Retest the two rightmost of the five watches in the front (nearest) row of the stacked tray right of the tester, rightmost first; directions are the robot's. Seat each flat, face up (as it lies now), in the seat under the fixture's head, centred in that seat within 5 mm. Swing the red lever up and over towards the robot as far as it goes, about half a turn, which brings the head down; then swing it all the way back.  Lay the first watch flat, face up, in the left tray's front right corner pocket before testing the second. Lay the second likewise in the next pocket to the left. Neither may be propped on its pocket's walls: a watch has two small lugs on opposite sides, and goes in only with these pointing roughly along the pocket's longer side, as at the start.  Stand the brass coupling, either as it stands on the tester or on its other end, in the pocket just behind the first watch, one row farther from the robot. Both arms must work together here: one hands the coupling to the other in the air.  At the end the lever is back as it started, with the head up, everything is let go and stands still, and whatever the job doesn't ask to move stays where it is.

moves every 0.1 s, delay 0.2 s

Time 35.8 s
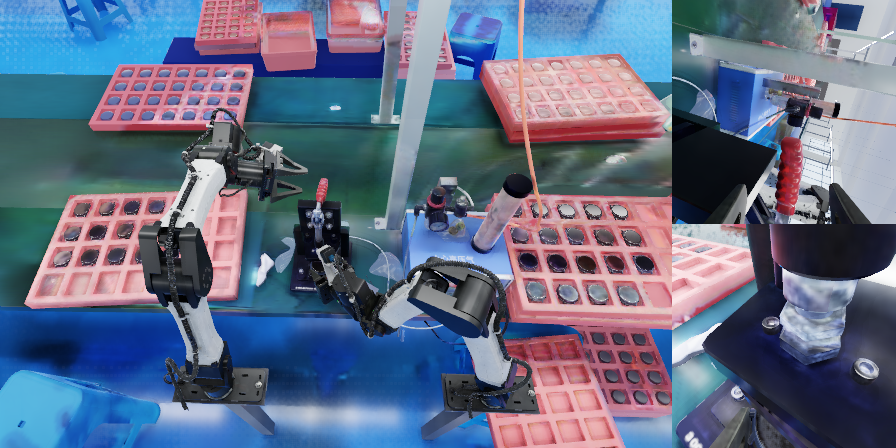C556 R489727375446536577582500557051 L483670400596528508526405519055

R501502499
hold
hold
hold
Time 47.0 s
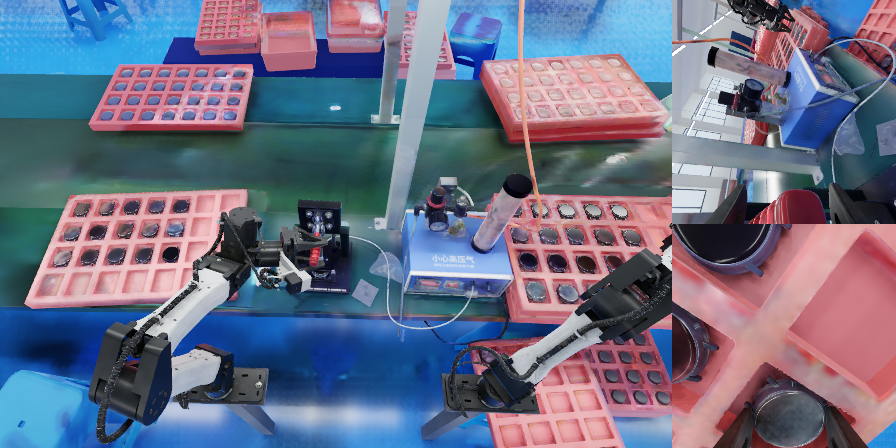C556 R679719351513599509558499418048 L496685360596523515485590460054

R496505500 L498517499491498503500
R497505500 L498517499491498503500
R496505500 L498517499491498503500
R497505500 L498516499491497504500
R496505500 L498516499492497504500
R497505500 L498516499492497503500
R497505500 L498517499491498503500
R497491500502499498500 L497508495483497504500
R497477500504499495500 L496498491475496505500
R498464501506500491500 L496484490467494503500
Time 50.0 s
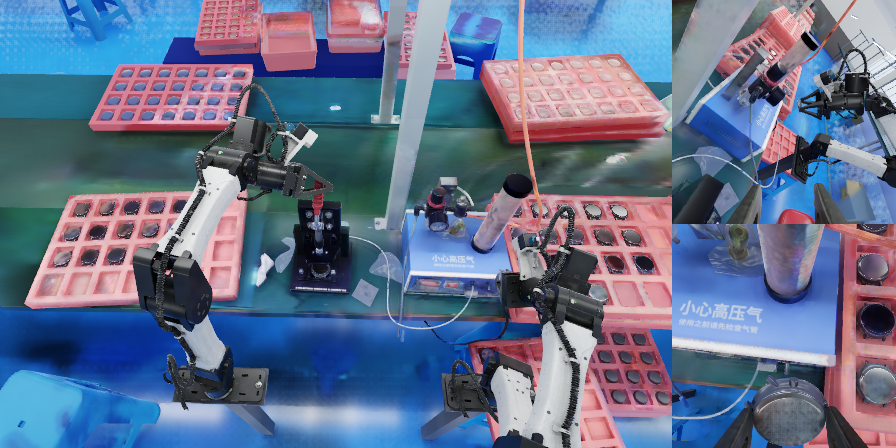C556 R593695348490579561599501514048 L499656384597525495516426434035

R432489509501466495500 L490539531454484509500
R430484512504465496500 L490540526456484510507
R427478515507464499500 L490539522459485510500
R428479525512467499500 L490535516466487510500
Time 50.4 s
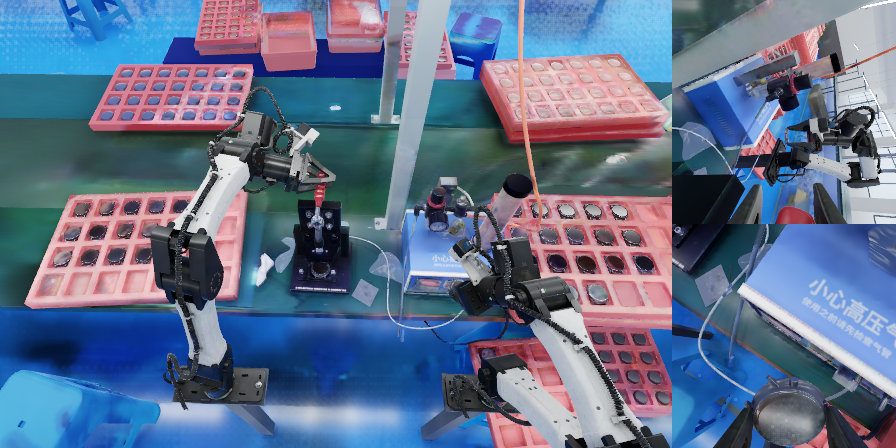C556 R568701345469587540581502558048 L500664394596527494524408470034

R429482534515470498500 L490528513473489508500
R428489535519470498500 L490520509480491506500
R425495533522469498500 L491517507485492505500
R428502529523469497500 L491518506488494505500
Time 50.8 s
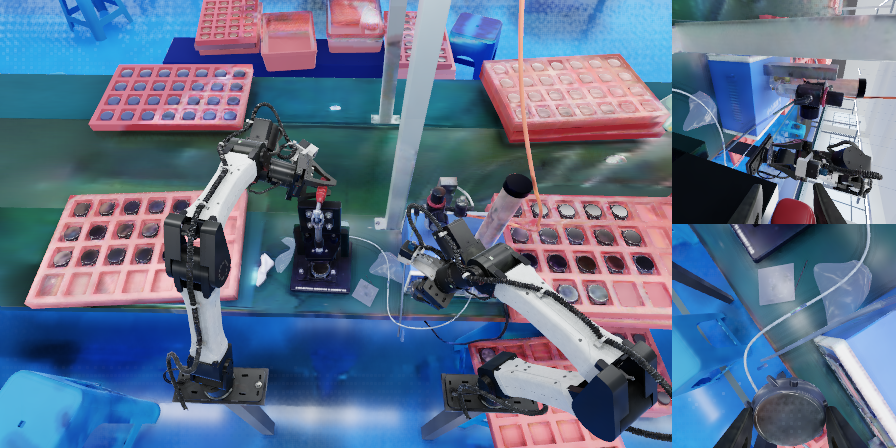C556 R547705347465592519554503584048 L500674397594533493534406503034

R430506529522469497500 L491520506489495505500
R443511527516478497500 L491519506491495505500
R454515523510486497500 L492519505492496505500
R469516519506493497500 L492519505493496504500
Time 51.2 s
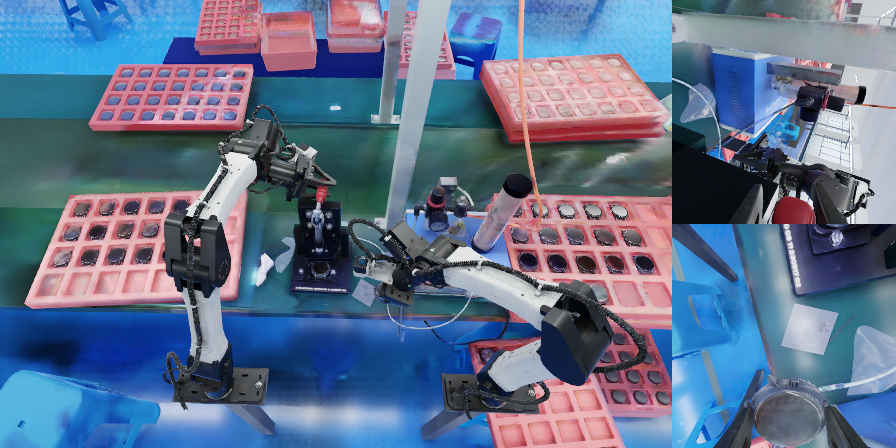C556 R528716350469594512522495597048 L500675398594534493534407510033

R478515516504496497500 L492519505493496504500
R484509515504498499500 L492519505493496504500
R485504514505499500500 L492519505494496505500
R484494515507499503500 L492518505494496505500
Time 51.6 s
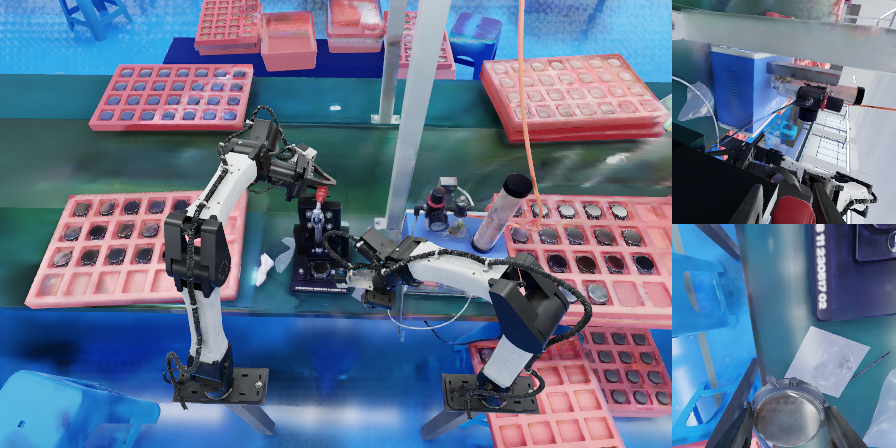C556 R523729351479598504513499599048 L500675398594533493534407512033

R483487516509499505500 L492518505495497505500
R483482516509499506500 L491518505495497505500
R483481516509499506500 L492519505494496505500
R484481515509499506500 L492519505495496505500
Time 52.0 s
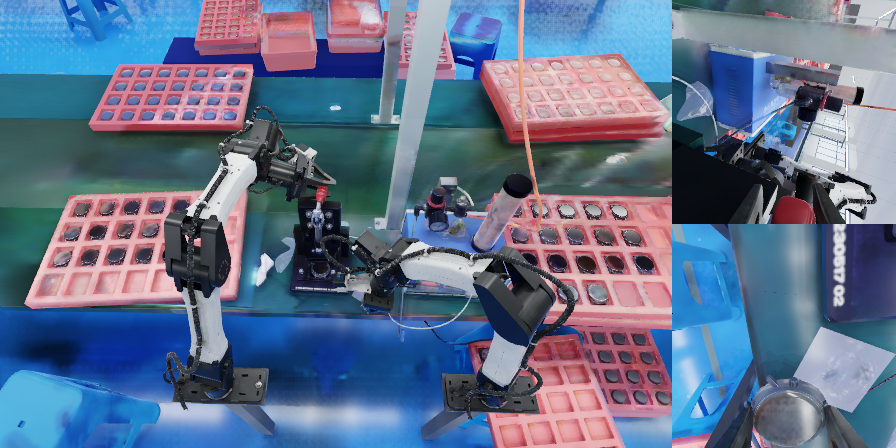C556 R524733350483598501513502599048 L500675398594533493533407512033

R484482515509499506500 L492519505495496505500
R486484513508499505500 L491519505495497506500
R490487509506499504500 L491519505495497506500
R495490505504500503500 L491519505495497506500
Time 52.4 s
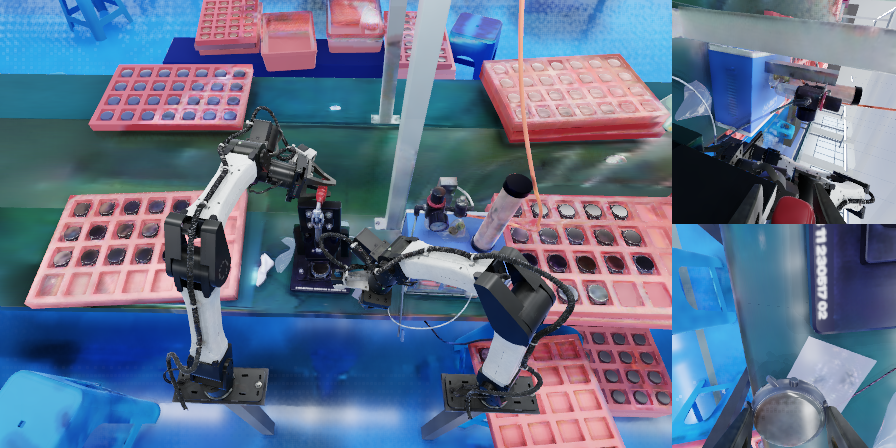C556 R522732353480598504513498599048 L500674398594532492533406513033

R498493502 L491518505495497506500
R499494501 L491519505495497506500
R500495500 L491519505495497506500
R500497499 L491519505495497506500
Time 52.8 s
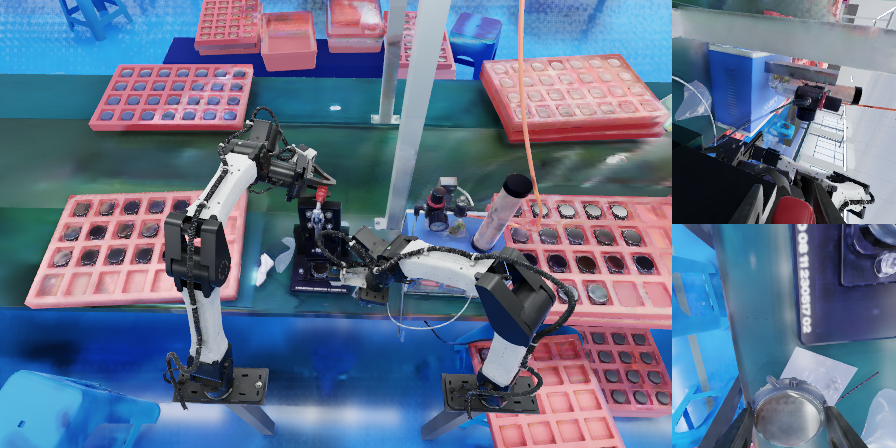C556 R520730355479597508512495599048 L500674398595532492533406513033

L491519505495497506500
R501501499 L491519505495497506500
R501502499 L491519505495497506500
R501502499 L491519505495497506500
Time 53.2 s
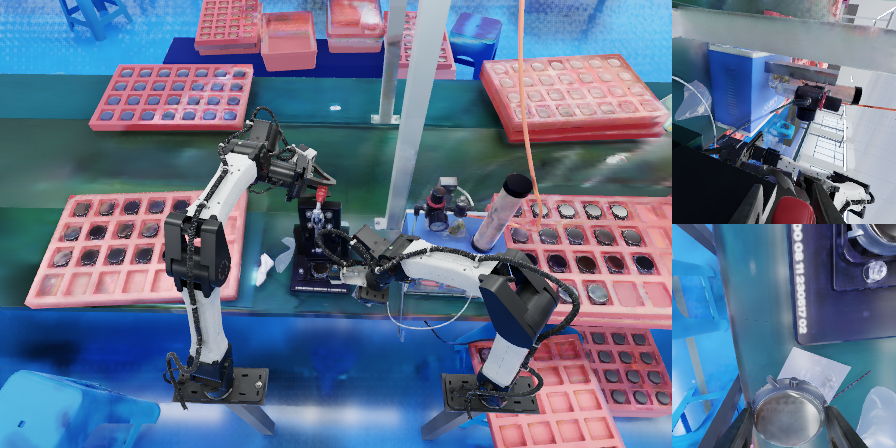C556 R519729355477597509512494599048 L500674398595532492533406513033

R501502499 L491519505495497506500
R501502499 L491519505495497506500
R501502499 L491519505495497506500
R501502499 L491519505495497506500
R501501499 L491519505495497506500
R501502499 L491519505495497506500
R501501499 L491519505495497506500
R501501499 L491519505495497506500
R502508498498500497500 L491519505495496506500
R503514498497500496500 L491519505495497506500
R503517497496500495500 L491519505495497506500
R503517497496500495500 L491519505495497506500
R504520497496500495500 L491519505495497506500
R503519497496500495500 L491519505495497506500
R503520497496500495500 L492519505495497506500
R504522496495500494500 L491519505495496506500
R504522496495500494500 L491519505495497506500
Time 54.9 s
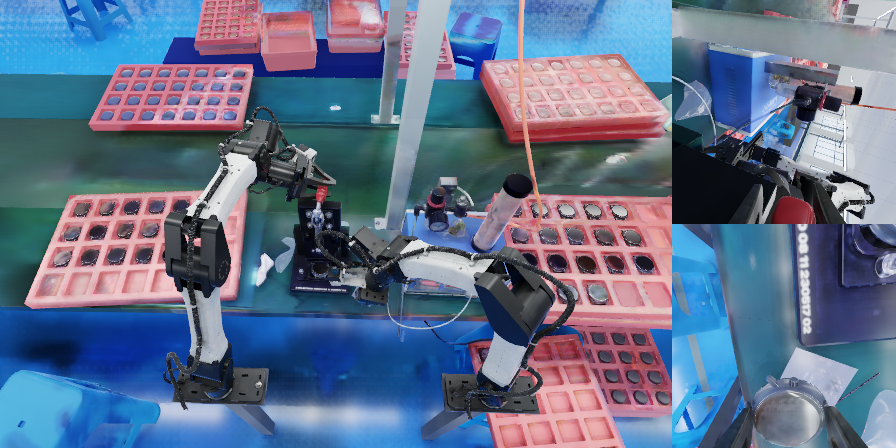C556 R520731354479598507512495599048 L500674398595532492533406513033

R503520497496500495500 L491519505495497506500
R502516498497500496524 L491519505495497506500
R502512498497500497524 L491519505495497506500
R502512498497500497514 L491519505495497506500
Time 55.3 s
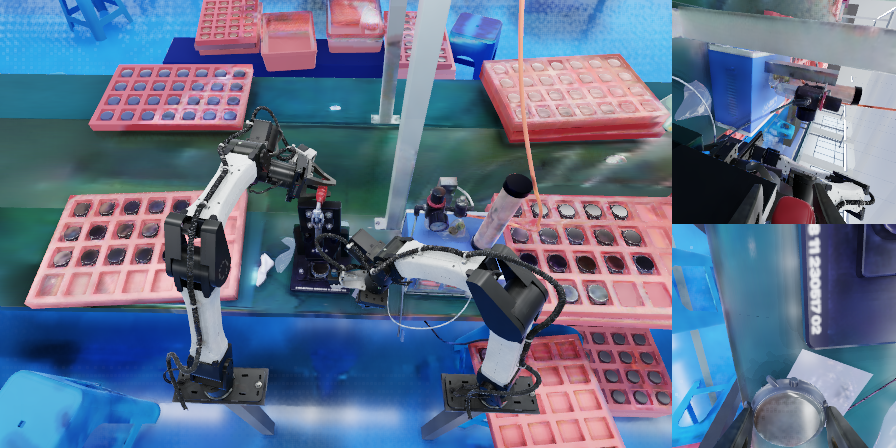C556 R520734354482598505512497599052 L500674398595532492533406513033

R502512498497500496500 L491519505495497506500
R502510498498500497500 L491519505495497506500
R501505499 L492519505495497506500
L491519505495497506500
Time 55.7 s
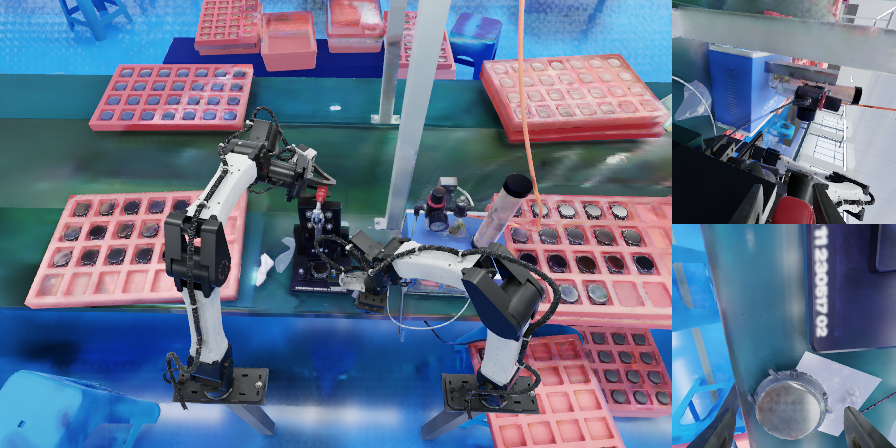C556 R521737354484599503512499599071 L500674398595532492533406513033

L491519505495497506500
L491519505495497506500
L491519505495497506500
L491519505495497506500
L491519505495497506500
L491519505495497506500
L491519505495497506500
L491519505495497506500
L491519505495497506500
R497488502502500503500 L490513503494497507500
R495477504504500505500 L488507501492497507500
R486464514510507512495 L483502496492499507514
R478452523515513518495 L477498492494501506507
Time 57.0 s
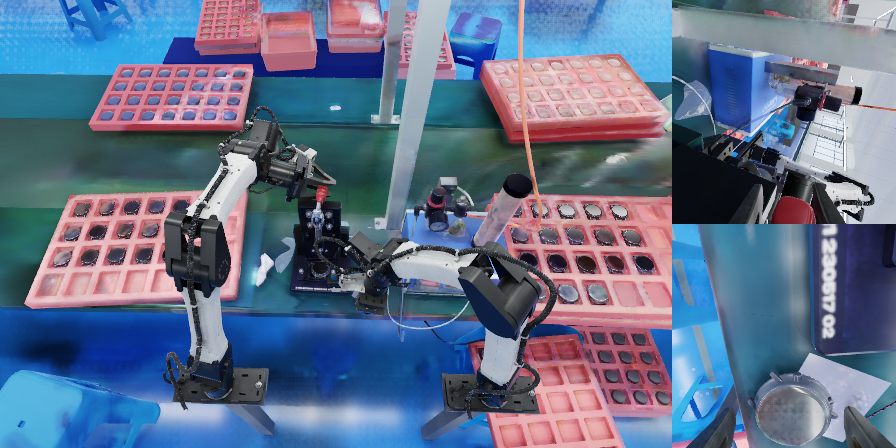C556 R521737353485599503512499599071 L500674398594532492533407514033

R480454522518524522494 L465495496497500505500
R487465517518531523500 L458494501500500503500
R497479509516537523500 L455493514516498503500
R502485507516540523500 L453493524530496503500
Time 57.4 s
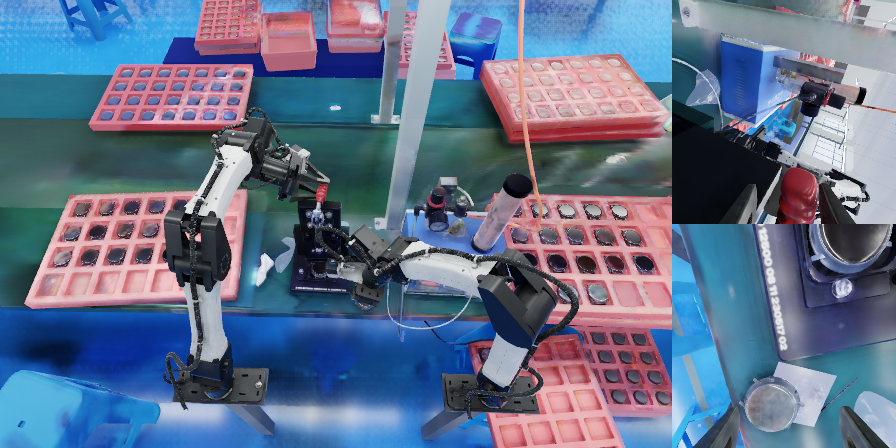C556 R516727358473595518525489596065 L494673397593536490537409518041

R501483510517542525500 L456492511540496503500
R500478512519544527500 L461490495547497503500
R500476513520545528500 L461479484554496504500
R502477512520545529500 L460467487562495504500
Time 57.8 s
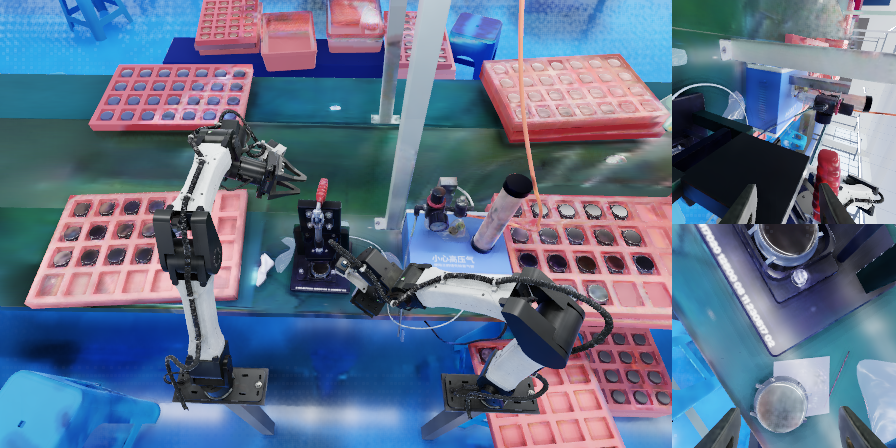C556 R518727356470586540557483580064 L480679401592539501539408508041

R506478510519545528500 L463478486561496508523
R509479509519545528500 L467495482556497512523
R511482508520544528500 L474507484553498519514
R515488506519544526500 L476510489553498526500
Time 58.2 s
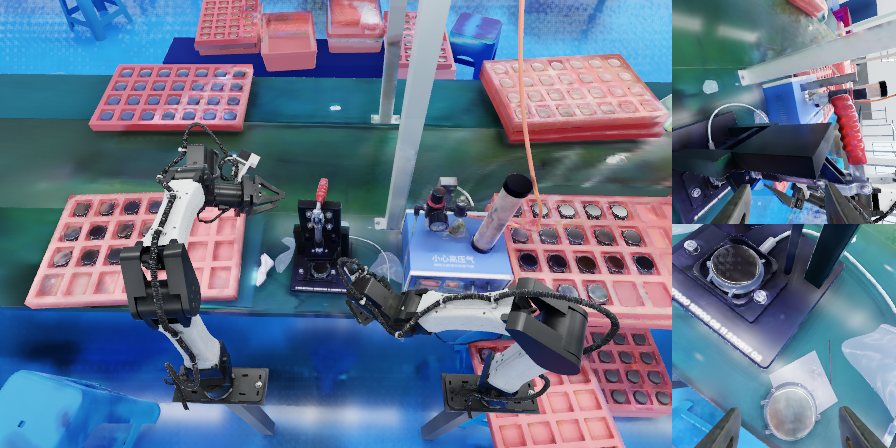C556 R517725355474572564585486550064 L468680391590538523543413475055

R520497504518544523500 L484512491554498531500
R523498503518544521500 L490517489553497534500
R515494503517538518500 L496519490549495534500
R507492502516533514500 L500517494547492533500
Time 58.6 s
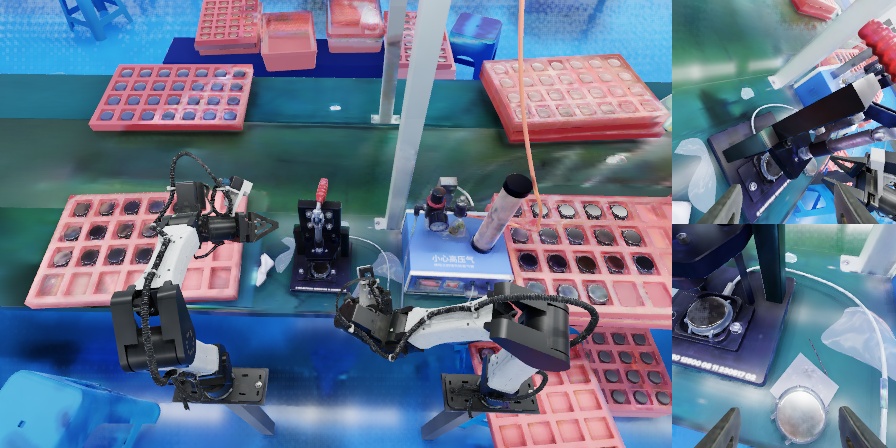C556 R517724354488557581599501514064 L463692381581544539558438448061

R504497501513522507500 L505508504544487525500
R504503500509514500500 L508501510541482518500
R512509501506508493500 L517495515536483510500
R514510502505505491500 L525489516532483504500
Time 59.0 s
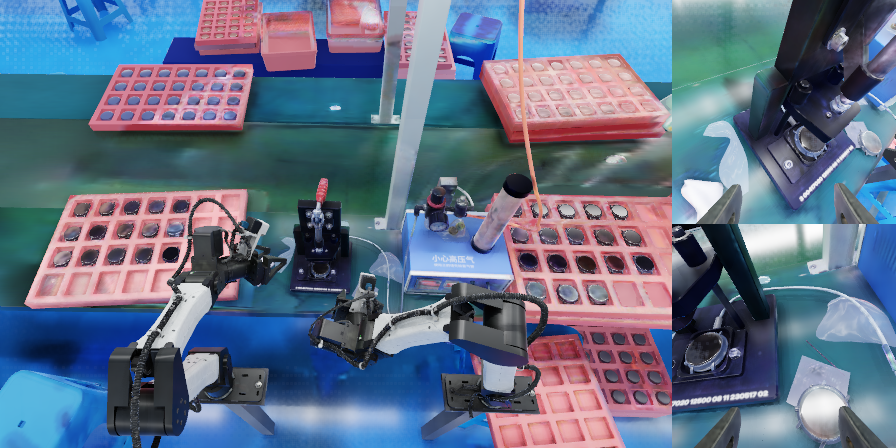C556 R514724354503547588598517487064 L466709370567551554572474435061

R514506503504503491500 L526487517527486500500
R512501502504502493500 L525488515522488498500
R511497502504501494500 L519490514516491497500
R511497503504501494500 L518491510513494497500
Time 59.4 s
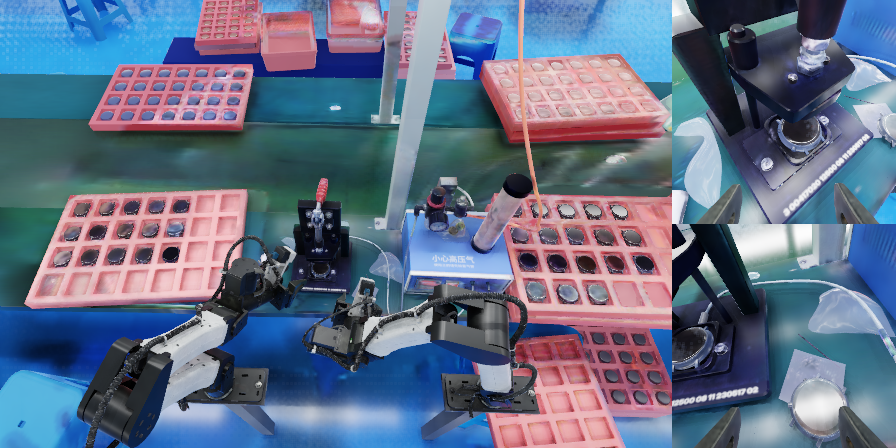C556 R514728353508547588598515484064 L477722365560550563575493434061

R511497503504501493500 L511481514512494495500
R511497502504501493500 L506473516513495493500
R510498502503501494500 L503467519513494492500
R508500501502501495500 L503469517512496492500
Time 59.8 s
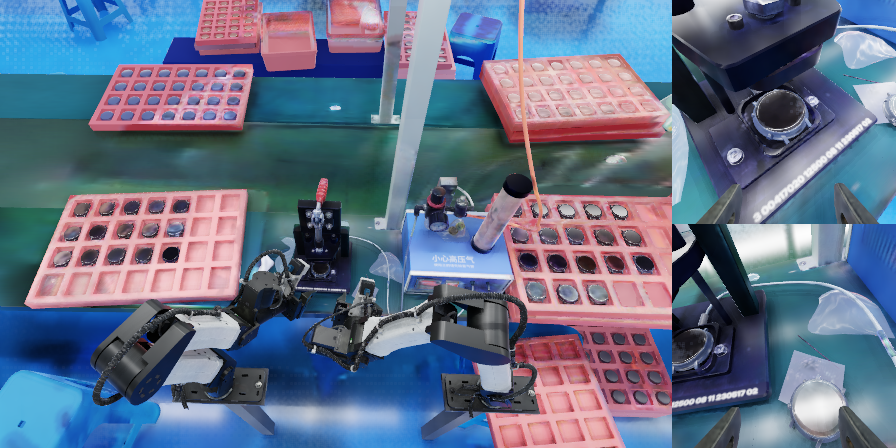C556 R515727353508546589598514483064 L482729362556553564576498435061

R506501501501501496500 L503472515511496493500
R505502500 L503473514510497493500
R503502500 L503476512509497494500
L503480510507498495500
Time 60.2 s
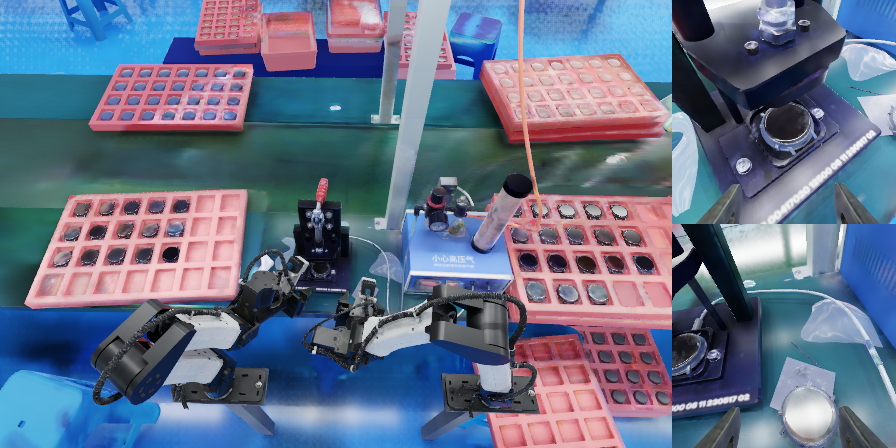C556 R517727354511543590598510483064 L482727364556549567577499437061

L503483508506499496500
L502487506504500497500
L502491504503500498500
L502494502
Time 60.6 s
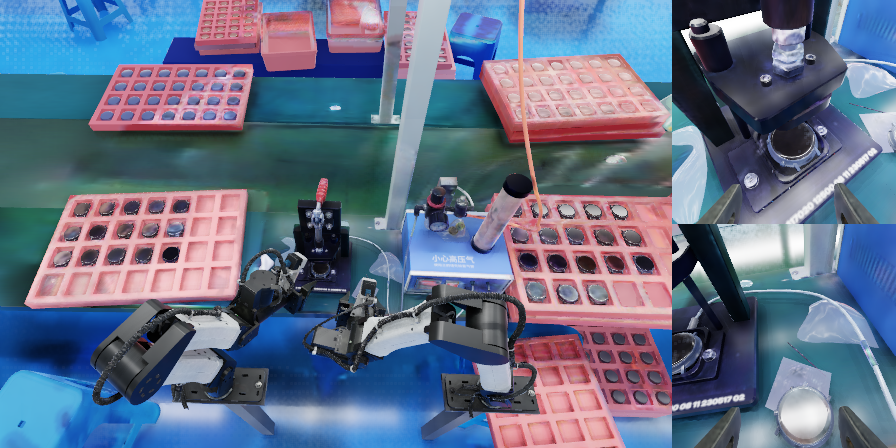C556 R517727354512543590598509483064 L482723366556544570578499438061

L502497501
L502498501
L502499501
hold
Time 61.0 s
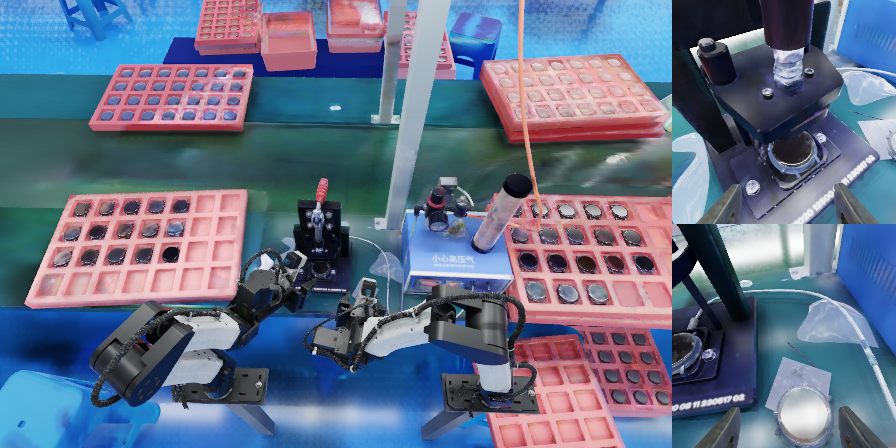C556 R517727354512543590598509483064 L482722366557542571578499438061

hold
hold
hold
hold
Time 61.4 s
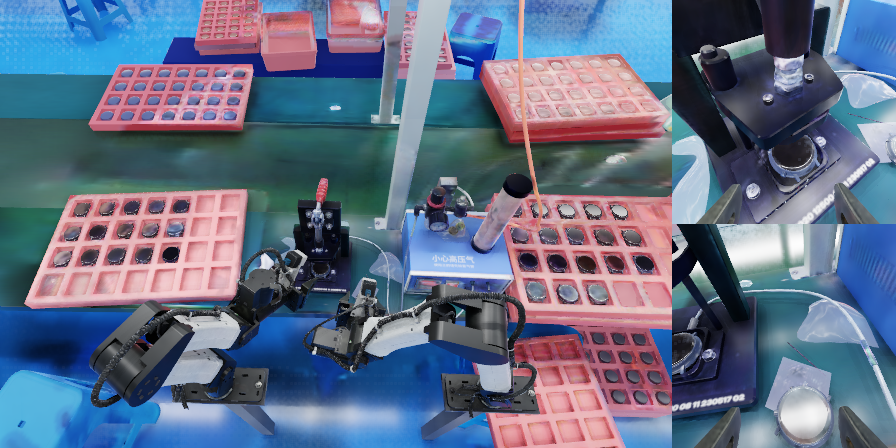C556 R517727354512543590598509483064 L483721367557541571578499438061

R497506502500497500500 L505486514508493493500
R494512504500495499500 L510471528517486485500
R497518505500494497500 L515477531517484484500
R499521505499494496500 L517481530516484485500
R501519506499495496500 L515495520510489491500
R502517507499496497500 L513513511503494497500
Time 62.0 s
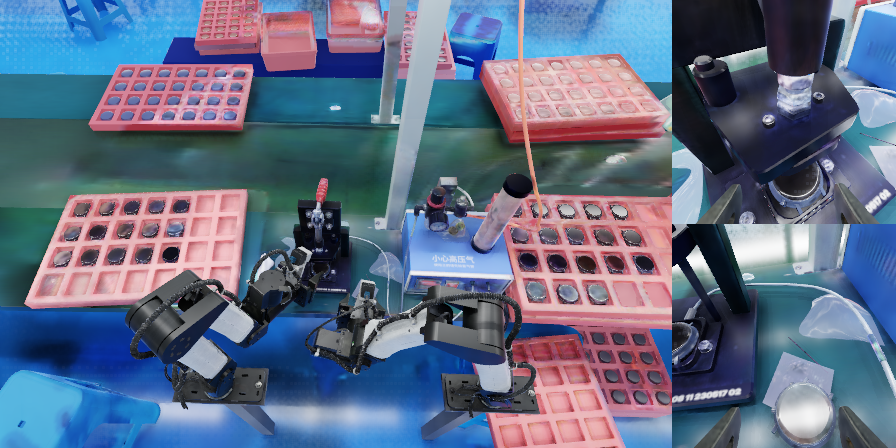C556 R518731354510542590599506486064 L487722372553534578583499445061

R502514505499497498500 L504520503499496501500
R503513504498498498500 L499522499497497503500
R501508503 L496515497497498503500
R499505503 L496514497497498503500
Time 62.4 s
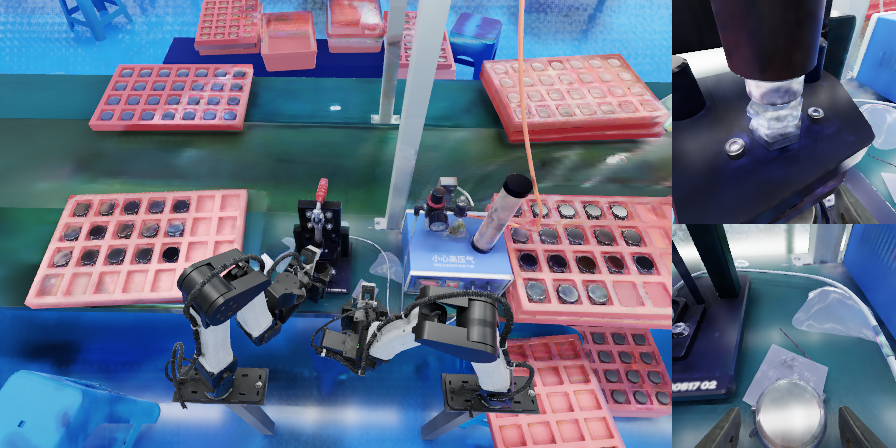C556 R520736355510542590599499489064 L492726376549530582586498449061

R499504502 L497511497498499503500
R499504502 L497511497498499503500
R499504502 L498509496
R499504502 L498508497
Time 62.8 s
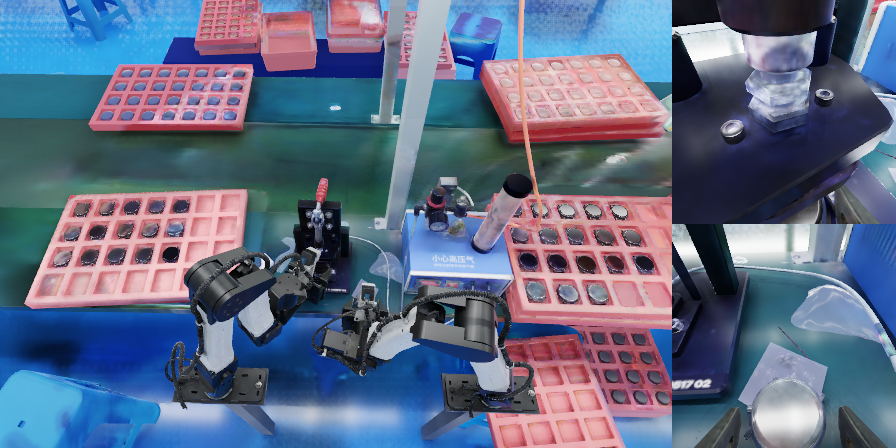C556 R520736355510542590599498489064 L491728376548531582587498450061

R499503501 L498508497
R498502501 L497508497
L498507497
L498505497
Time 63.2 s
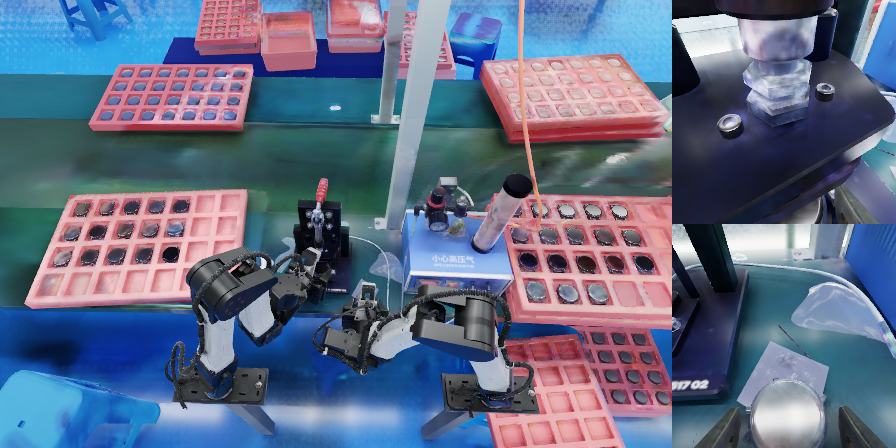C556 R520737355510543590599499490064 L491729376547532582587499451061

L498503497
L498503498
L498503498
L498503498
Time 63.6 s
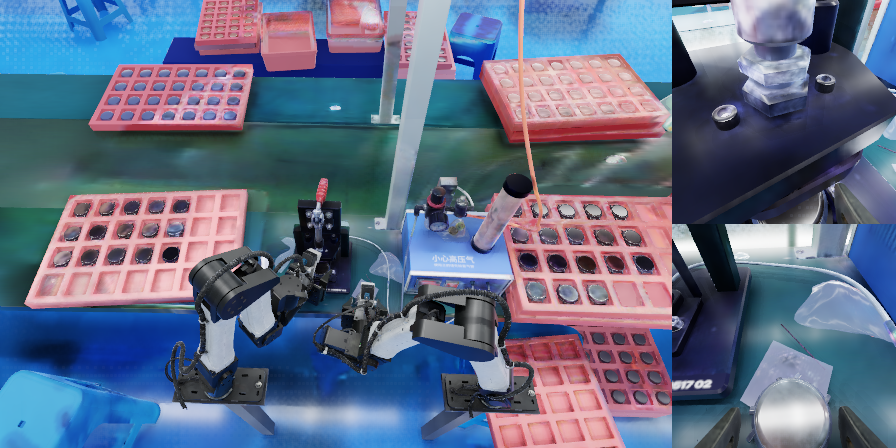C556 R520737356509544589600499490064 L491729376547532582587499451061

L498503498
L498503498
L498503498
L498503498
L499503498
L499503499
L499503499
L499503499
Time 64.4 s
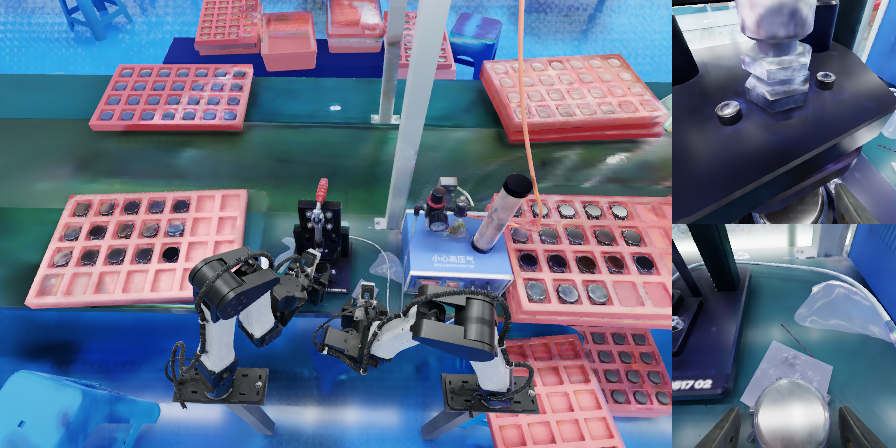C556 R520738356509544589600499490064 L491729376547532582587499451061

L499503499
L499502499
L500502499
L500502499
L500502499
R501500500501500500495 L500502499499500500495
R500500500501500500495 L500502499499500500495
R500500500500500500493 L500502499499500501495
R499499500501500500493 L500502499499501500493
R500499500500500500493 L500502499499501500495
R500499500500500500493 L501502499499501500493
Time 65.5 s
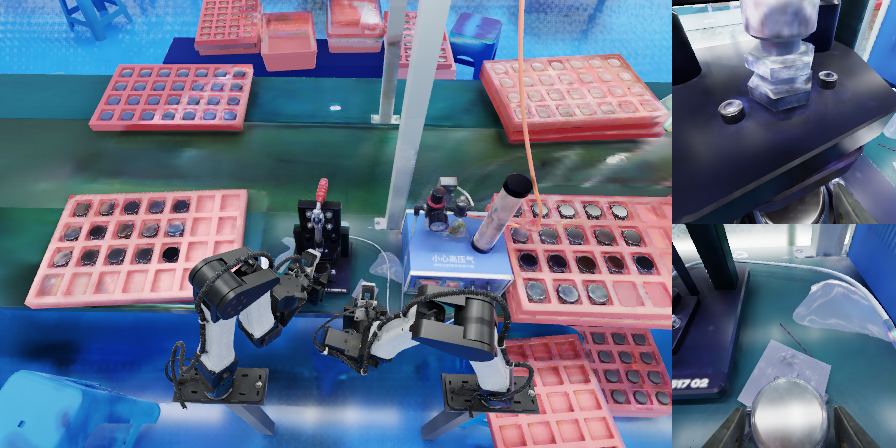C556 R520738355509544589600499490056 L491729376546532583587499451058

R500499500500500500493 L501502499499501500493
R499499500500500500493 L501502499499501500493
R499499500500500500495 L501502499499501500493
R499499500501500501495 L501502499499501500493
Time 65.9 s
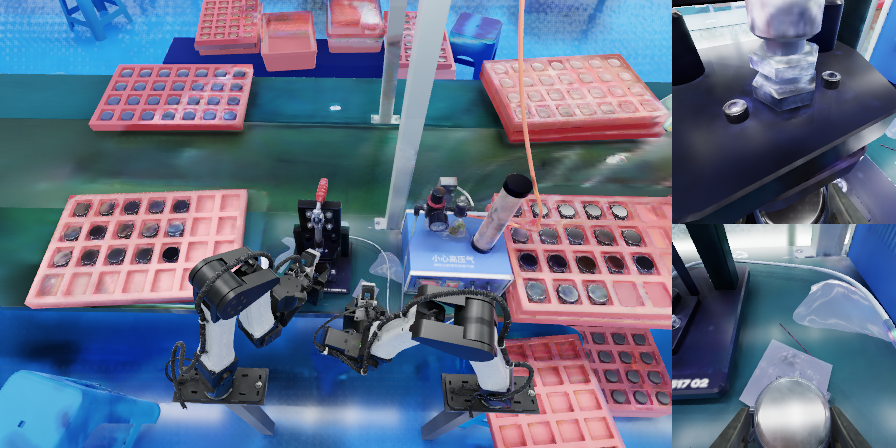C556 R520738355509544589600499490051 L490729376546532583588500452052

R499498500501500501507 L501502499499501500493
L501502499499501500493
L501502499499501500495
L501502499499501500495
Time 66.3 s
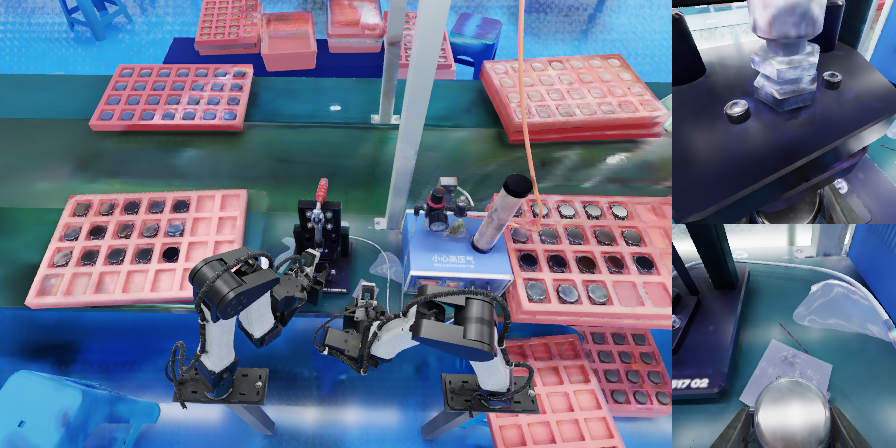C556 R520738355509544589600499490051 L490729376546532583588500452048

R496485501501500505500 L502496500500501499507
R493472501502500510500 L503490502502501498500
R490462502503500513500 L504486503503501497500
R488455502504500516500 L505482504504501496500
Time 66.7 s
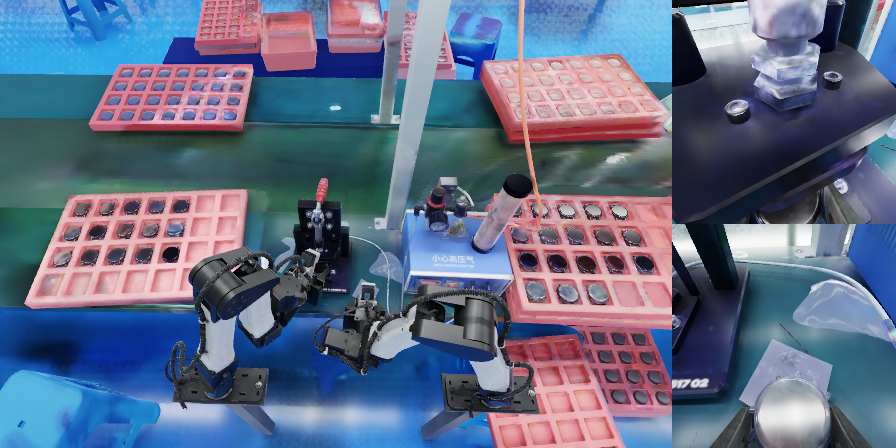C556 R520737355509544589600499490051 L490729376546532583588500452048

R490460502503500514500 L506479506505501495500
R492467501503500512500 L506476507506501494500
R495476501502500508500 L506477507506500494500
R496482501502500506500 L506477507507500494500
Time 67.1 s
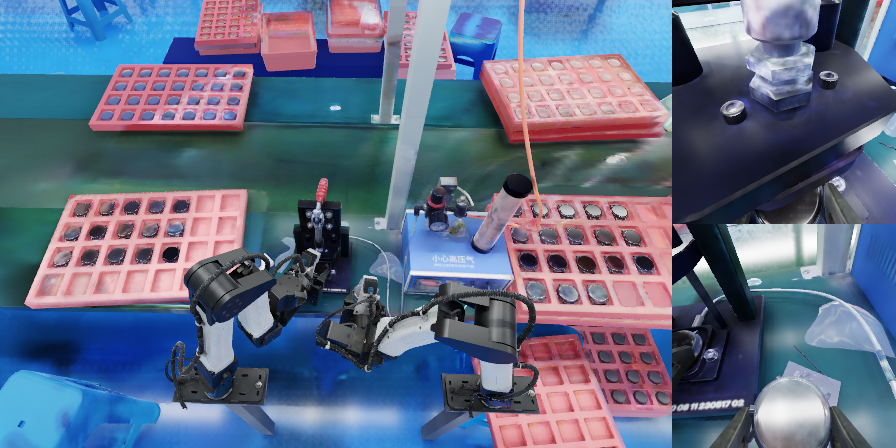C556 R517728356504542591599512490051 L490729375546533582587500451048

R497486500501500505500 L507477507507500494500
R497487500501500504500 L506477507507500493500
R497487500501500504500 L506477507507500493500
R497487500501500504500 L505477508507500493500
R497488500501500504500 L506477507507500494500
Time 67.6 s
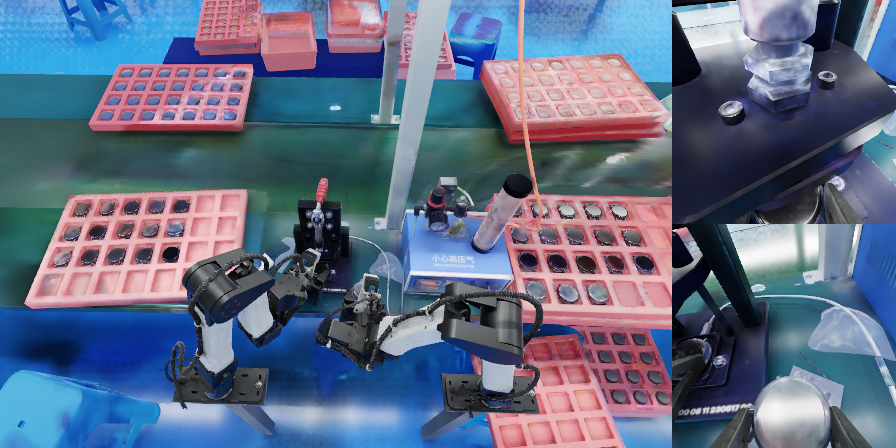C556 R517726356503542591599514490051 L490729375546534582587500451048

R498492500 L506478507507500494500
R499496500 L505480506506500495500
L503486506504499496500
L502491504503500497500
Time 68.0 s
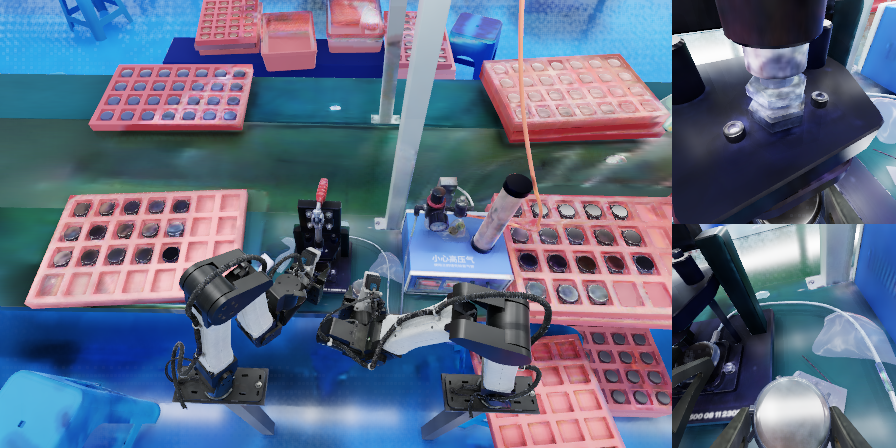C556 R516723356501541591598518491051 L491727376548531583587499451048

L501496502
hold
L499503500
L499503500
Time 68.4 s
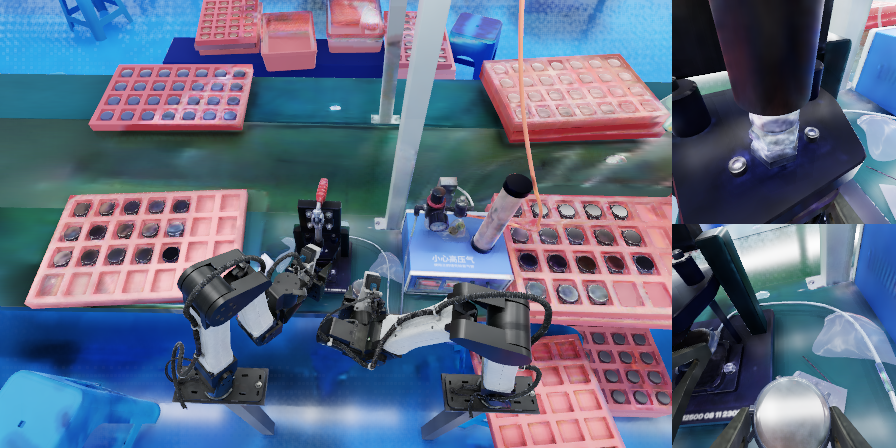C556 R516723356501541591598518491051 L492723377549526583587497450048

L499503500
L499503500
L499502500
L499503500
L499503500
L500503500
L500503499
L500503499
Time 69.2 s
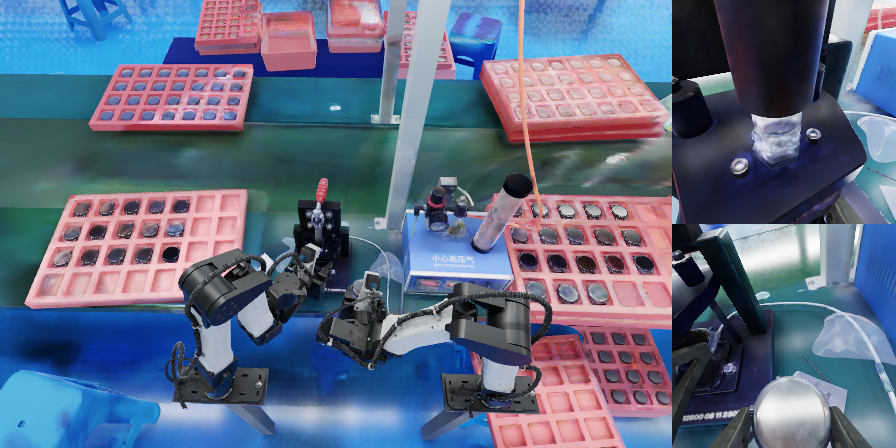C556 R516723356501541591598518490051 L492723377549525584587497450048

L499503499
L500503499
L494518482489507510500
L487533465479515518500
L482528456478519519500
L480523453480520517500
